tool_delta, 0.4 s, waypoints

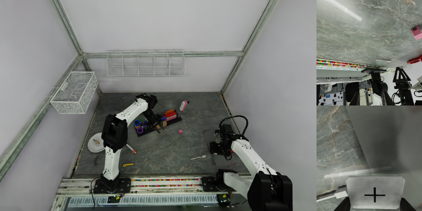R 372 811 291, -1 99 12, 99 2 -15, 61. L 21 723 394, 51 78 -37, 72 -15 68, 29. Camera 871, 1 77 64, 100 -1 0

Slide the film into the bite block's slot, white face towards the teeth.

R521456469502524501488 L486512486490506526499
